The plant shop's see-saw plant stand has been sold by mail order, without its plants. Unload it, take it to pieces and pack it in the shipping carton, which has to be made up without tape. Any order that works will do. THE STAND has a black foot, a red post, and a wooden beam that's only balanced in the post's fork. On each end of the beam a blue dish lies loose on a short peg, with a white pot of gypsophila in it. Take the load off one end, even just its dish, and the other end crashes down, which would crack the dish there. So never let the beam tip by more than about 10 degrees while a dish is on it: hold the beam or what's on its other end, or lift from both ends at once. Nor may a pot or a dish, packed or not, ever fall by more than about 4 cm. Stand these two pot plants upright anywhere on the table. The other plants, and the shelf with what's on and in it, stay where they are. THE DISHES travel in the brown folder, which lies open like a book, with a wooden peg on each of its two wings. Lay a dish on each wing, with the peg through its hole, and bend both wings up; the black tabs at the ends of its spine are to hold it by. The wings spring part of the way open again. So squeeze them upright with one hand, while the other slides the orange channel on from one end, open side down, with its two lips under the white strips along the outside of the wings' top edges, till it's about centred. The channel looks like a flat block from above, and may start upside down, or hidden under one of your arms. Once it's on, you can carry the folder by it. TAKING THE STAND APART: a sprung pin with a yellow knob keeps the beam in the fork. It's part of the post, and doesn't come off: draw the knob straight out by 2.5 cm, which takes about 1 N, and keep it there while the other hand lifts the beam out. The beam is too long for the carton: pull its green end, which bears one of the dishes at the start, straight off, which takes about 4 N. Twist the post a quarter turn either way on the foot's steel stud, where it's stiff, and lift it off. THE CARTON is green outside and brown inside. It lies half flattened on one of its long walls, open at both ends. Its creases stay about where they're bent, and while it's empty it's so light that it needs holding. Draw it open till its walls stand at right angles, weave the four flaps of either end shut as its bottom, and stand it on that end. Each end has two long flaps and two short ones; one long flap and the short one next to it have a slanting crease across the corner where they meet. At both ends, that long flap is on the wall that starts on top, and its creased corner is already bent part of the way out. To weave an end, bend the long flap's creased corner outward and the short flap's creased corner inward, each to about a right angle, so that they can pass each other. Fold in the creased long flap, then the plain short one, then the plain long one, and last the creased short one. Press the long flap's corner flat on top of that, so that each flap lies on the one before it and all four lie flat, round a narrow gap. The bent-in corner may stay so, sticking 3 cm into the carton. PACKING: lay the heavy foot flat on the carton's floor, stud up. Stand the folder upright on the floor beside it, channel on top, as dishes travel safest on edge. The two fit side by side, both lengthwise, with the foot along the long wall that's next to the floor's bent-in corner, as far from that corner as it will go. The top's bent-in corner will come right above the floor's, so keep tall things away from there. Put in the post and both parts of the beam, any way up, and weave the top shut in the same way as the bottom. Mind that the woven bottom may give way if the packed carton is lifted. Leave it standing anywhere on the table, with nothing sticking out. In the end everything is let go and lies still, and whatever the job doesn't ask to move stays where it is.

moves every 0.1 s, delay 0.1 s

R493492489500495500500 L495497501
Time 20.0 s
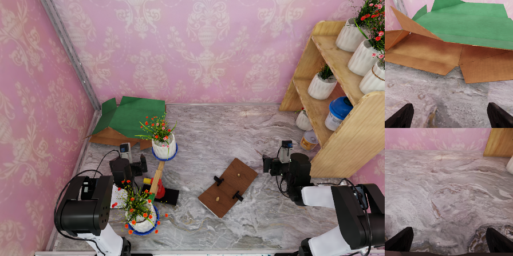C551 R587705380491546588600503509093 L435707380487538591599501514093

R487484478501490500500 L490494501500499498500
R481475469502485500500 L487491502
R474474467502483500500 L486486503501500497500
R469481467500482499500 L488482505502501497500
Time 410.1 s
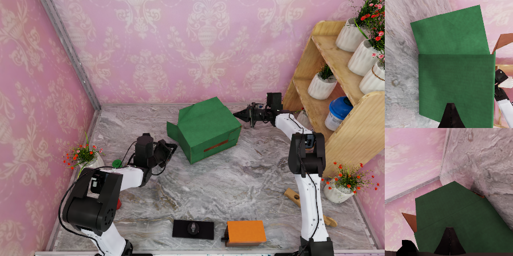C551 R549700433410532530516588456000 L482698387554542573535410525000

R498506498497499501500 L494481514500482479500
R497506498497499501500 L497485516498482479500
R497506498497499501500 L499488517498482479500
R498506498497499501500 L501486519499483479500
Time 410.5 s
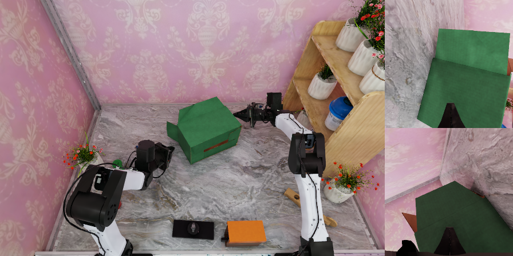C551 R549700433410531530516588456000 L480705389546544577516411542000

R498506498497499501500 L502484519500485481500
R498506498497499501500 L503479520502487483500
R498507498497499501500 L504473521504489485500
R498507498497500501500 L506468523507491486500
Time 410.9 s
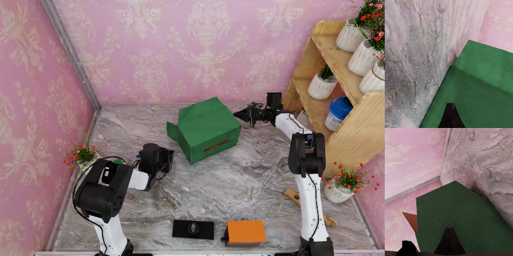C551 R549700433410531530516589457000 L479712389539549578501415553000

R498508498496500501500 L507466523508493487500
R498509498497500501500 L507468522508494488500
R499509498497500500500 L507469521508495489500
R499509498 L508469522508495489500
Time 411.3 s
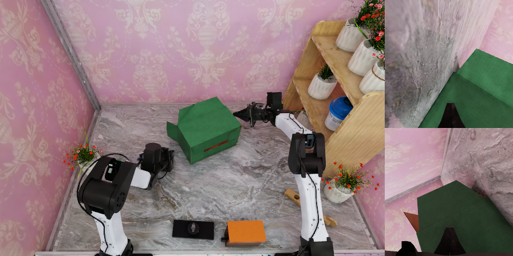C551 R549699433410531530516589456000 L478714391536551578490419558000

R499509498497499500500 L508466520509496491500
R499509498497499500500 L508464519511498492500
R499509498 L508463517512499494500
R499510497497499500500 L508463516512500494500
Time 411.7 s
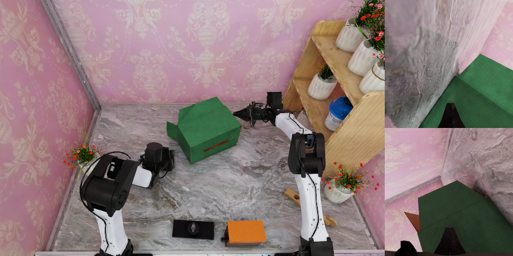C551 R549699433410531530516589456000 L478715392535551578485420559000

R499511497497500500500 L508463516512500495500
R499510497 L508462516512500494500
R499508498 L508462516512500495500
R499508498 L509462516512501495500
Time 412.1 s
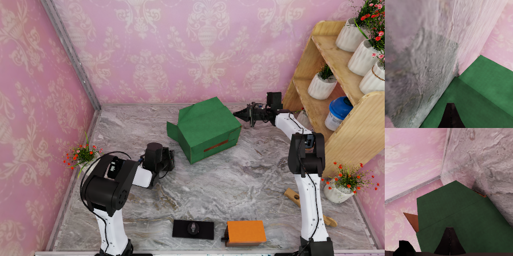C551 R549700433410531529516588455000 L478715392534552579485421559000

R499508498 L509462516512501495500
R499508498 L509462516512501495500
R499508498 L509462516512501495500
R499508498 L509462516512501495500
R499507498 L508462516512501495500
R499505499 L508462516512501495500
R499503499 L508465514511501495500
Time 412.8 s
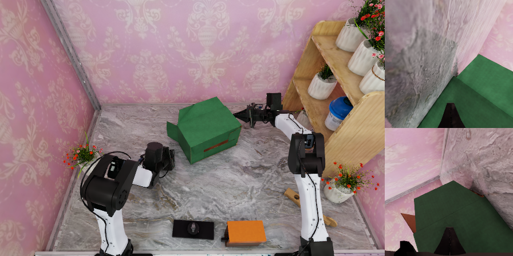C551 R548701432410531529516588454000 L479714393534550580484420557000

R499503500 L507469511510501495500
R499503500 L507469511510501495500
R500502500 L506470511510501496500
R500502500 L506470510509501496500
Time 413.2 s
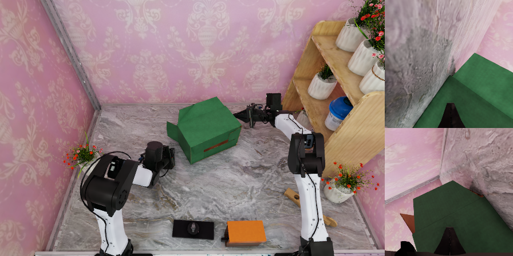C551 R548701432410531529516588455000 L479713394534549580484419557000

R500502500 L506471510509501496500
R500502500 L506471510509501496500
R500502500 L506471510509501496500
R500502500 L506471510509501496500
R500502500 L506471510509501496500
R500502500 L506473509508501496500
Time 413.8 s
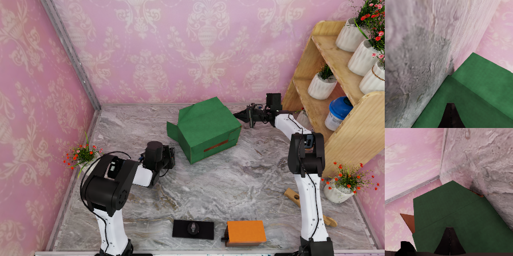C551 R548701432410531529516588455000 L479712394535548581483419556000

R500502500 L505477507507501497500
R500502500 L503483504505501498500
R500502500 L502489502503501499500
L501492501
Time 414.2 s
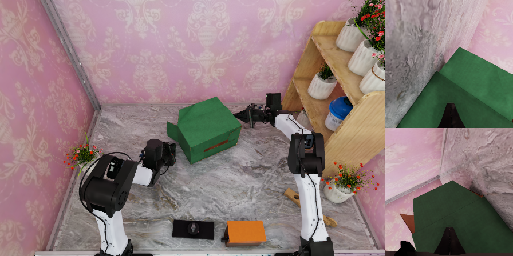C551 R548701432410531529516588454000 L480708396535543583482416552000

L501492501
L501492501
L501492501
L501492501
L501492501
L501494501
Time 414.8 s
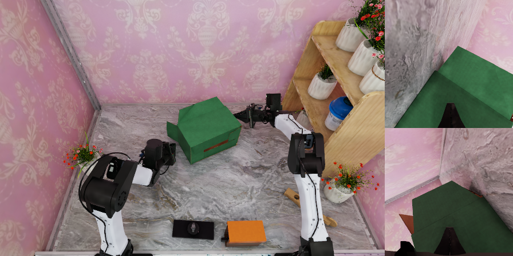C551 R548702432410531529516587454000 L480707396536542583481416551000

L501497500
hold
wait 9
R496500497 L503500502
R492500494 L506500504
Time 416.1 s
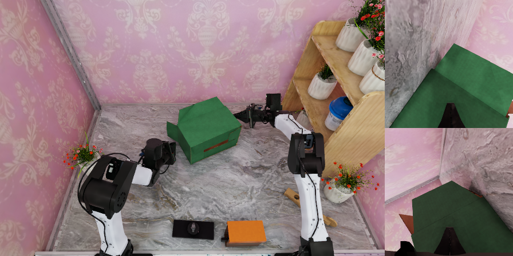C551 R548702432410531529516587454000 L480706396537541583481416550000

R489498492500501500500 L508500507500502500500
R487488493503502500500 L508502508
R488476495506503500500 L507508507
R489464498509503501500 L508514505496502501500
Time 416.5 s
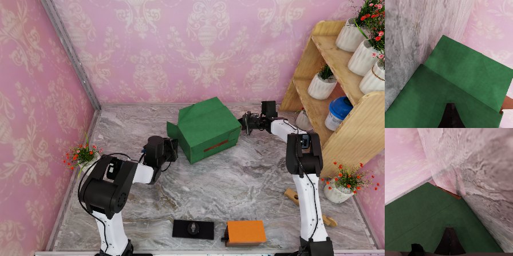C551 R545712428410534527516583447000 L483702399538538584481414547000

R489459500509502501500 L508518503495502501500
R490461502509500502500 L507519502495502502500
R488462500508498502500 L507518500495502501500
R485462497507496503500 L509517499495503501500
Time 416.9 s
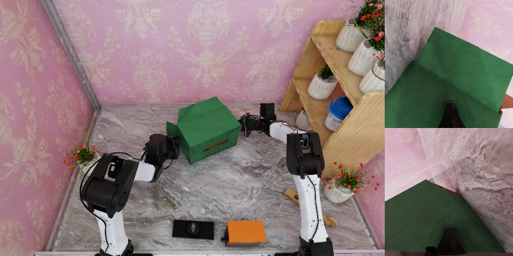C551 R544711427411535530515584447000 L485701401539536584481413546000

R484459492510494502500 L511512496497504503500
R483455487512492502500 L513508493499506506500
R485446480519489500500 L514498487503509511500
R487438475526485499500 L515489481507512516500
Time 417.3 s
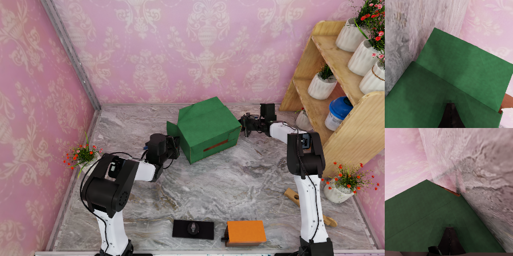C551 R544711426412535531516584449000 L485701401539537585484412546000

R488430471531482499500 L517481475510514519500
R489425470534480499500 L517479473511516521500
R489427467534479499500 L516483473511516523500
R489432464533478500500 L513488473510515524500
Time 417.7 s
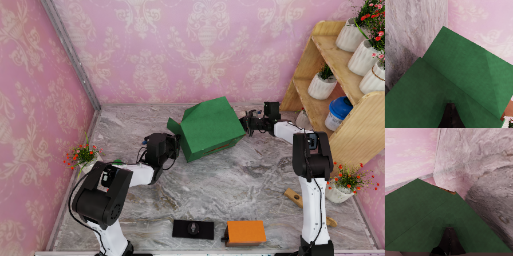C551 R546701421412535532527592472000 L487689396541532586505406532000

R489438462532479500500 L512493472509514524500
R490441460532480500500 L512495472509514524500
R490444460533481500500 L511497473510514525500
R490443461534482500500 L510498473511514525500
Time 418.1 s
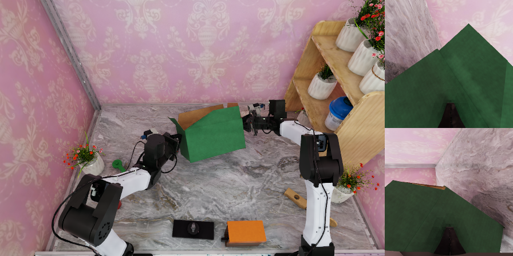C551 R547694413411534530535594498000 L489681389543529586528406518000

R490445462535483500500 L510502473511513525500
R490447463536483500500 L510504474511513525500
R490450464536484500500 L510507474511512526500
R490453464537484499500 L509509475512512526500
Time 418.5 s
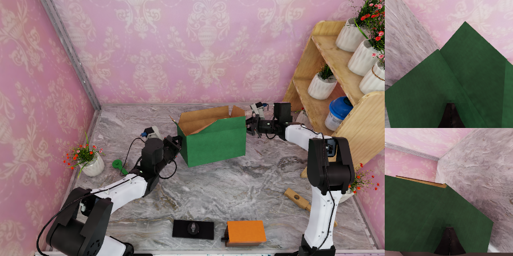C551 R548690406411533531540590519000 L489677383545526586546411503000

R491456464537484499500 L509510474512512525500
R491457465537484499500 L509510475512512525500
R492459466538485499500 L510509475513512525500
R492461465538485498500 L510508476514511525500
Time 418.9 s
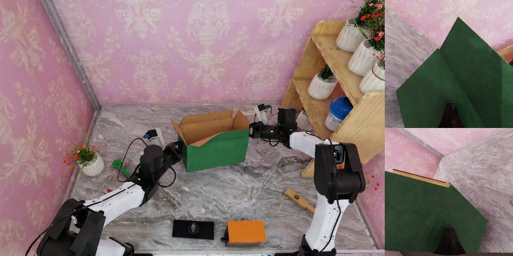C551 R550687398411531533544577546000 L491676375547525585567427485000

R493463465538485498500 L510509476514511524500
R494464466538485498500 L510509477515511524500
R495466466538486497500 L511508477516510524500
R496469466537486497500 L512506477517510523500
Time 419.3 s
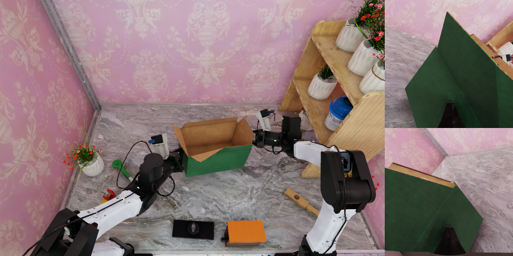C551 R551687390411528536546559566000 L492678368548524584579447469000

R497471466537486496500 L513506477518510523500
R498473466537486496500 L513505478518509522500
R500475466537486496500 L514506479518509522500
R501477466537486495500 L514505479519508522500
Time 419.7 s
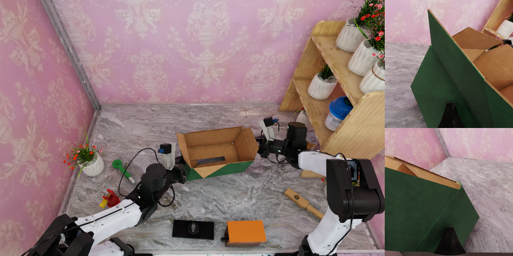C551 R554687384412527539547539579000 L495680362550522583585469457000

R501480466536486495500 L514505480519508521500
R501483466536487495500 L514505480519507520500
R499486470531487497500 L512507485517505515500
R497489475526487498500 L510509489514504511500
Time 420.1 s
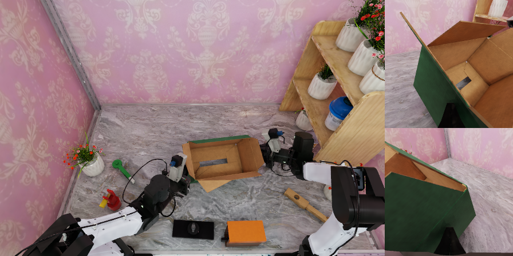C551 R559690376413524543546511588000 L499683354553519583585497447000

R494490481520488499500 L507513494509503508500
R492495483515489500500 L506516496506503506500
R491500484510489502500 L505516497504503503500
R491506486507490502500 L506518496503503501500
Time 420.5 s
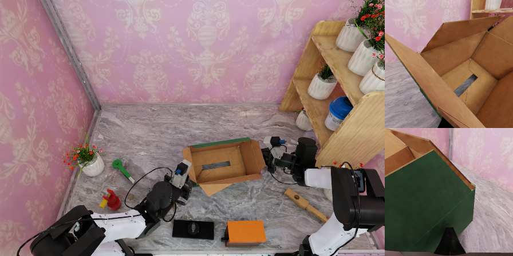C551 R560691374413520544544495589000 L500688354551518584585507447000

R490510486504490503500 L507518496503504500500
R491511487503491503500 L507516496503504498500
R491506488503491503500 L507511496503504498500
R490504487503491503500 L507510495502505498500
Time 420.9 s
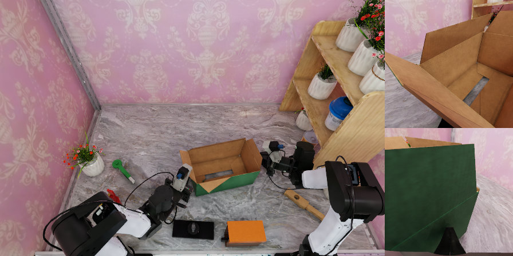C551 R560697374412519544543494590000 L499694354550517585585509448000

R491500487502492503500 L507507494501505499500
R491498486501492503500 L506507494500505500500
R496498487499496502500 L500506493499505501500
R502498489499500502500 L493505493498504502500
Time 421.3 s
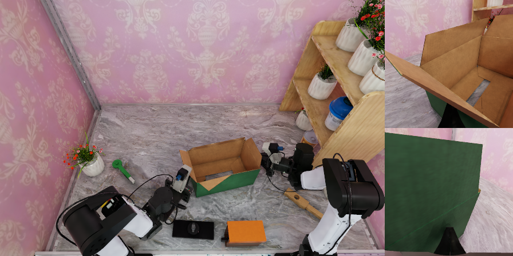C551 R560697374412518544543491590000 L500694354550514585585508448000

R502498490 L494505493498504502500
R506494495500503502500 L491505495498503502500
R509490500502505501500 L488511496497501504500
R511489502502507501500 L485515496496500505500
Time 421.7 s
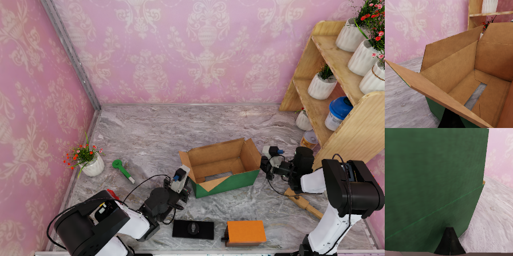C551 R560700371412519544544495590000 L498691353554511584583507445000

R510488504503507500500 L487515497496500505500
R510486506504507500500 L488515498495500505500
R511485506505507500500 L488515498495500505500
R513485506505508500500 L487515497495499505500
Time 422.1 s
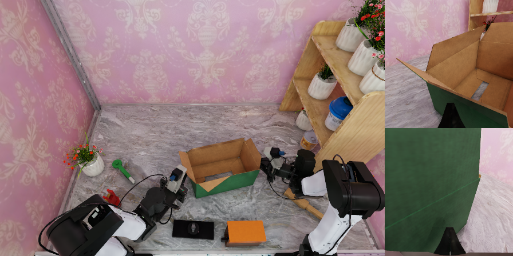C551 R562700371415519549549496587000 L496689353554511584583508445000

R513485506504508500500 L486516496495499505500
R511485506505507500500 L488518496495499505500
R508485506505505500500 L490518497495499505500
R506486504504504500500 L493518498495500504500
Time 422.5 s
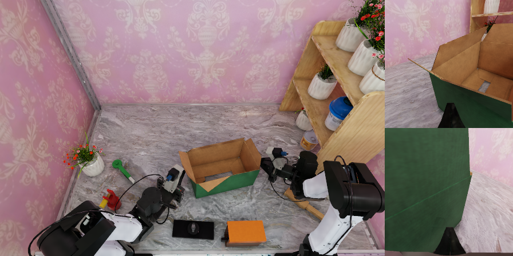C551 R564700371418519554554495584000 L493689352553512584584508446000

R506486504504503500500 L494517498495499504500
R505487503504502500500 L494516498495499504500
R505486503504502500500 L495516498495499504500
R504486503504502500500 L495516498496499504500
